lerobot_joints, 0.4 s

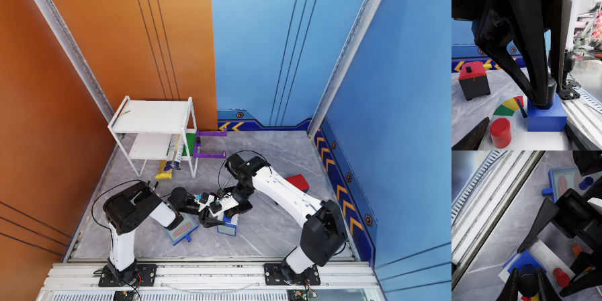R joints 37 90 77 -75 -31 -85, 171 -69 169, -27 42 -87, 84 54 0, 20. L joints -41 115 33 84 61 -2, 191 -56 127, -21 -98 0, -98 21 -1, 76. Camera -125 -63 879, 64 0 -76, -1 -100 -1
{"right_j1.pos": 37.4, "right_j2.pos": 89.8, "right_j3.pos": 77.0, "right_j4.pos": -75.2, "right_j5.pos": -30.7, "right_j6.pos": -85.3, "right_grip.pos": 20, "left_j1.pos": -41.1, "left_j2.pos": 115.1, "left_j3.pos": 33.2, "left_j4.pos": 83.8, "left_j5.pos": 61.4, "left_j6.pos": -1.8, "left_grip.pos": 78}

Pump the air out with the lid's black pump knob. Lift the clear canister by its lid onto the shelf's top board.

{"right_j1.pos": 37.5, "right_j2.pos": 89.8, "right_j3.pos": 83.2, "right_j4.pos": -80.9, "right_j5.pos": -30.3, "right_j6.pos": -85.2, "right_grip.pos": 0, "left_j1.pos": -41.2, "left_j2.pos": 115.6, "left_j3.pos": 32.9, "left_j4.pos": 81.5, "left_j5.pos": 61.8, "left_j6.pos": -1.5, "left_grip.pos": 35}
